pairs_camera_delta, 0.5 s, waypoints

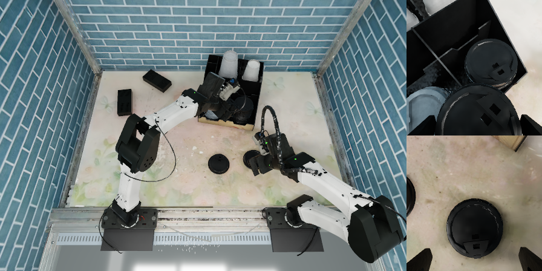R 227 94 947, -23 2 97, 89 -40 22, 94. L 93 -124 965, 53 -3 85, 63 69 -37, 88. Camera 936, 1 -47 -88

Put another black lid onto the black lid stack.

R: position x=+0 y=+0 z=+0 grip=+1 | L: position x=+23 y=+2 z=-6 rotation rx=+0.3 ry=+0.1 rz=+0.6 grip=-2
